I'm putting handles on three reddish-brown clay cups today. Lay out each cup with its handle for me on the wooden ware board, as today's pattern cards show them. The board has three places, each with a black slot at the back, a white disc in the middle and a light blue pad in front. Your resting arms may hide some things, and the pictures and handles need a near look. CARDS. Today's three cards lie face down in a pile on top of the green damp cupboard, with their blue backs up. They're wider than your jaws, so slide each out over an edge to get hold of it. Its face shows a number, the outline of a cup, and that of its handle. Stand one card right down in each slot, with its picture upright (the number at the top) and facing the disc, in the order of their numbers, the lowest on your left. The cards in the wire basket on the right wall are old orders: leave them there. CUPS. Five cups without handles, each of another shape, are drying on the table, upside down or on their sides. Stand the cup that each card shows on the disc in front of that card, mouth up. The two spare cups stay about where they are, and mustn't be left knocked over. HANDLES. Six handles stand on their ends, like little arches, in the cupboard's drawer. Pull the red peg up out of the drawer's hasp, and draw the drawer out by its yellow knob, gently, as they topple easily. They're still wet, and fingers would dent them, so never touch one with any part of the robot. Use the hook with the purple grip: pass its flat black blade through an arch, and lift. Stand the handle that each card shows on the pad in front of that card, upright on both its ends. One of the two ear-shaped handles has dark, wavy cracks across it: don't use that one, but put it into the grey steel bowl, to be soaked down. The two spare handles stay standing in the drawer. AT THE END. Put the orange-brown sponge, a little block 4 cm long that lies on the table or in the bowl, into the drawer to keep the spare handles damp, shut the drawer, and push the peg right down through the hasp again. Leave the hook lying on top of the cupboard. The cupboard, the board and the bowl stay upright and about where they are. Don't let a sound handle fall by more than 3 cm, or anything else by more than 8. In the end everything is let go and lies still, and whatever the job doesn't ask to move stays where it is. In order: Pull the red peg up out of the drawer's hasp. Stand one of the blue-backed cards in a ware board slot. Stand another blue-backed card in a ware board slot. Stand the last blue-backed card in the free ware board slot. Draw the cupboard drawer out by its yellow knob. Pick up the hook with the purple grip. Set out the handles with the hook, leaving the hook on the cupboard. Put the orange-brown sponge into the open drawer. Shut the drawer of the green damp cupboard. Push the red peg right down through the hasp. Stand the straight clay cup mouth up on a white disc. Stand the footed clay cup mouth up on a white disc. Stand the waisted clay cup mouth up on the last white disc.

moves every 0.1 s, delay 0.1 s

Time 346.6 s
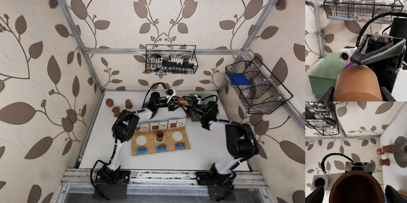C551 R552670385418497558494600497082 L552670384599497510510492401057

R500500500500499500494
R500500500500499500488
R500499500501499500488
R500499500501499500488
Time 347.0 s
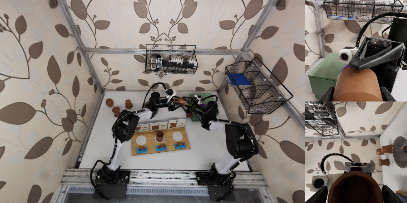C551 R552671385418497558494600497069 L552670384599497510510492401057

R500499500501500500488
R500498499501500500488
R500498499501500500488
R500498499501500500494
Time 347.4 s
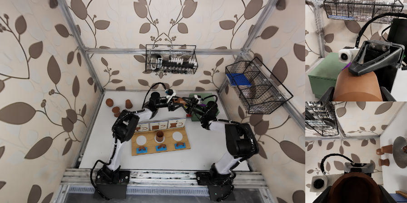C551 R552671385418497558494600497059 L552670384599497510510492401057

R500498499501500500494
R500498499501500500494
R501498499501500500504
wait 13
L500499500500500500520
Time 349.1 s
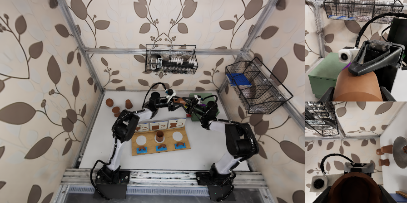C551 R552671385418497558494600497059 L552670384599497510510492401057

L499499500500500500520
L499499500500500500514
hold
hold
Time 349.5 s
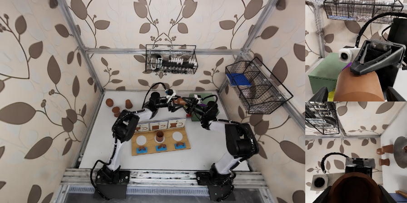C551 R552670385418497557495600498059 L552670384599497510510492401076

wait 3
L485497499501499499500
L471494498
R498503494499501496500 L459498495503498500500
R496505487499501493500 L452503497503497501500
R496506484499501491500 L456509497503496502500
